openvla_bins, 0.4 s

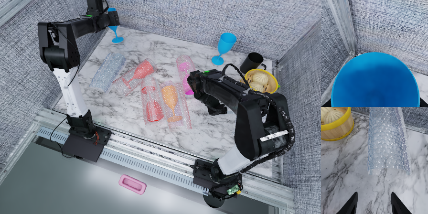R 284 2 673, 71 29 64, 4 89 -45, 49. L -283 -502 838, 4 -58 81, 100 -5 -8, 79. Camera 710, 0 -44 -90

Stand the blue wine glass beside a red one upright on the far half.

128 128 128 128 128 128 139 128 122 139 136 126 136 181
